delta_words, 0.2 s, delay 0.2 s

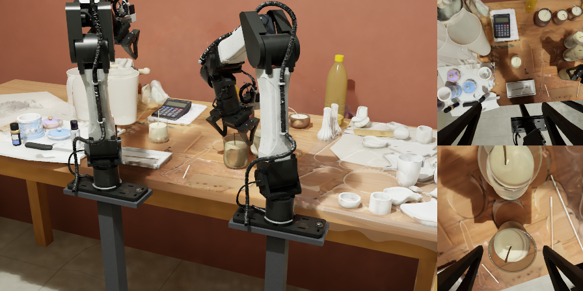R 51 515 1302, 22 95 23, 71 1 -71, 93. L -272 302 1391, 22 87 44, 90 -1 -43, 94. Camera 602, 0 38 92, 100 0 0

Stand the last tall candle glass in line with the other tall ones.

R right 1 down 20 tipnear 2 open 1 L right 0
